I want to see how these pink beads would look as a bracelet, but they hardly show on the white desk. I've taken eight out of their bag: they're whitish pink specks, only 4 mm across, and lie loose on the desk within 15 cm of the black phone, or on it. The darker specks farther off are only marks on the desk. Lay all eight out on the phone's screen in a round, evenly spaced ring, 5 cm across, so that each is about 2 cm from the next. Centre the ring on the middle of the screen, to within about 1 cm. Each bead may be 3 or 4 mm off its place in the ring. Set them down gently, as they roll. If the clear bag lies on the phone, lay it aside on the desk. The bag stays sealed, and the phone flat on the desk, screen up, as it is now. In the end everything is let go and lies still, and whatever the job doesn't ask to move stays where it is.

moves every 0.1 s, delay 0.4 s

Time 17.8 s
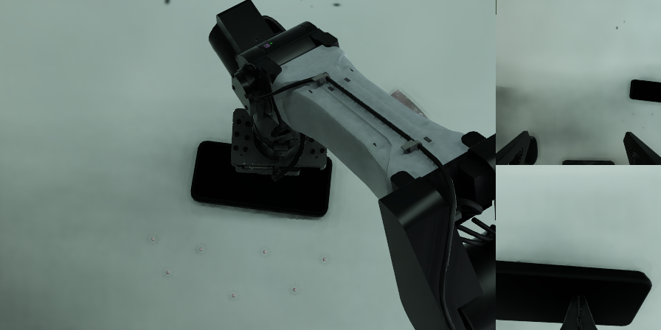C571 R508692317501600498600499496003 L431622311501590545600500498095

R500500500500501500514
R500500500500501500514
R500500499500501500508
hold
hold
hold
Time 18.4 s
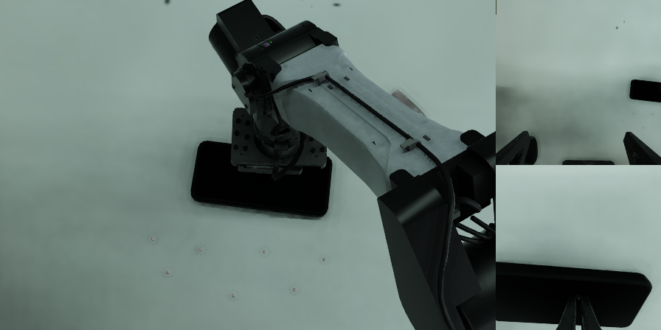C571 R508692318501600498600499497011 L431622311501590545600500498095

R500492500
R500485500
R497481483
R495480465
R493484443
R488488430
R488500438
R490510452
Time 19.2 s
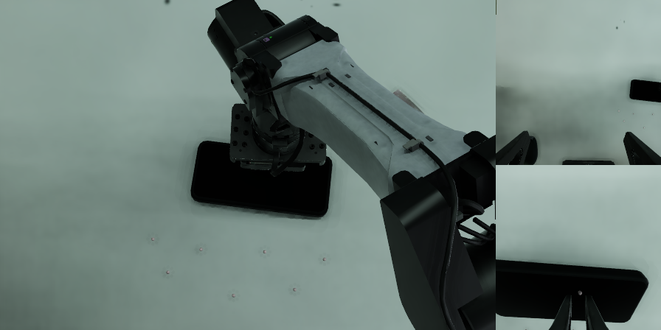C571 R508690317500600498600499496015 L431622311501590545600500498095

R494516475502503501500
R497518489502503502500
R497514499503502502500
R497514500503501502500
R498512499
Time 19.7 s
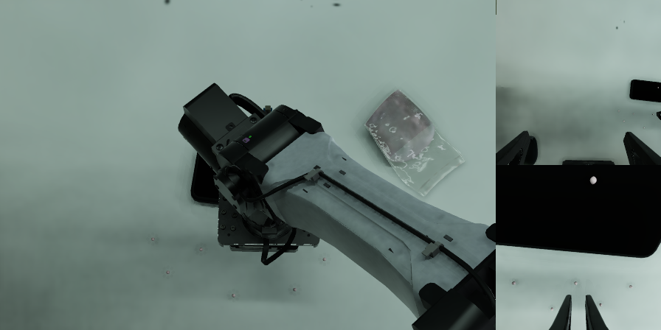C571 R505689294502600496600498499015 L431622311501590545600500498095

R500511497
R501509496
R502507495
R503506494
R503506494
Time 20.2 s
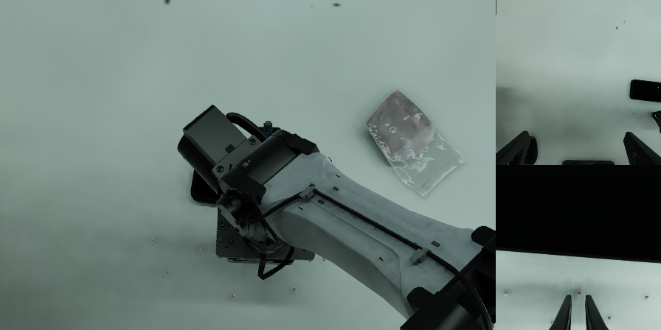C571 R504694293500600499600500496015 L431622311501590545600500498095

R503506493
R503504494
R501502497
hold
hold
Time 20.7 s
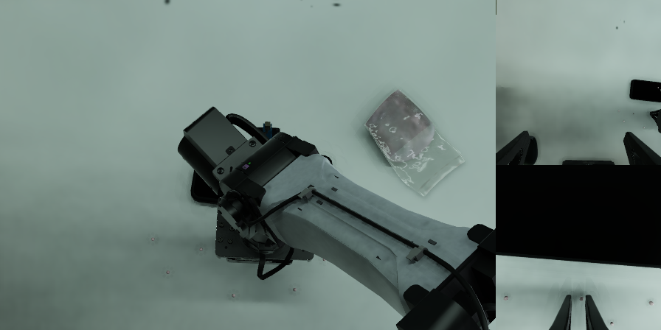C571 R504695293500600499600500496015 L431622311501590545600500498095

hold
R500500500500500500495
R500500500500500500495
R500500500500500500495
R500500500500500500495
R500500500500500500495
hold
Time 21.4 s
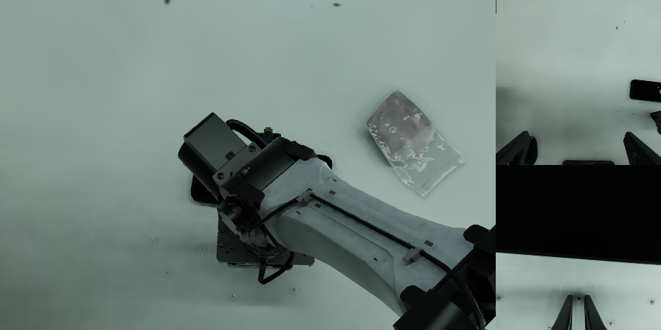C571 R504696292501600498600499496013 L431622311501590545600500498095

hold
hold
hold
R500490500
R500480500
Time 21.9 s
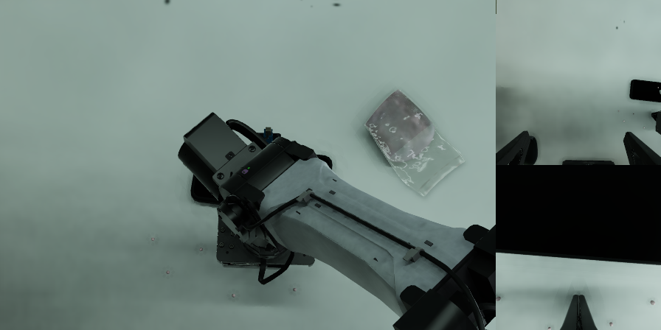C571 R504696292501600498600499496003 L431622311501590545600500498095

R501472513
R499465529
R499466550
R503475561
R507490554498498498500
R507497543497497498500
R506502526497496498500
R504504517498497499500
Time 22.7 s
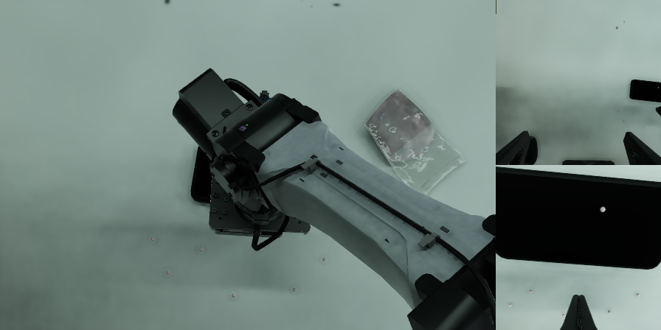C571 R502687302499600500600501494003 L431622311501590545600500498095

R503506511499497500500
R503506511
R501504511
R500503512
R499501513
